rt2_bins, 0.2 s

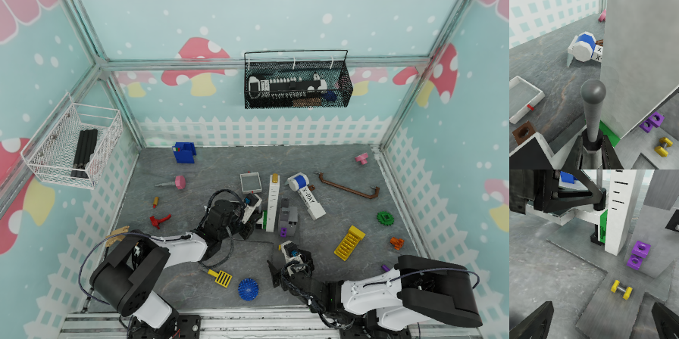R 186 -47 71, 82 40 -42, 44 -90 -1, 95. L 321 33 109, 58 -69 -43, -77 -64 -1, 20. Camera -121 48 892, 63 -1 -77, -1 -100 0

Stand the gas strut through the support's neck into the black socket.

0 128 128 128 128 128 128 0 128 128 129 128 128 128 210
